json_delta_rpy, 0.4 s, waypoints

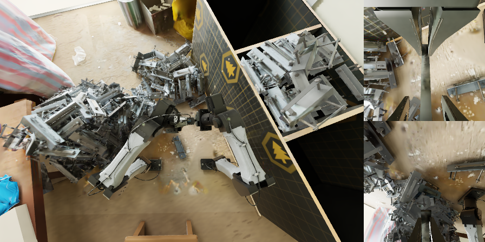R 236 -75 253, 17 46 -87, -97 -5 -22, 12. L 228 -1 268, 22 -55 -80, -97 -5 -23, 42. Camera 68 6 887, 26 -2 -97, -1 -100 1

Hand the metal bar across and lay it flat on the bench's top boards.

{"right": {"position": {"x": 0.0, "y": 0.2, "z": -0.2}, "grip": 0.00}, "left": {"position": {"x": 0.6, "y": -0.4, "z": -1.6}, "rotation": {"roll": 0.2, "pitch": 0.2, "yaw": 0.0}, "grip": 0.00}}
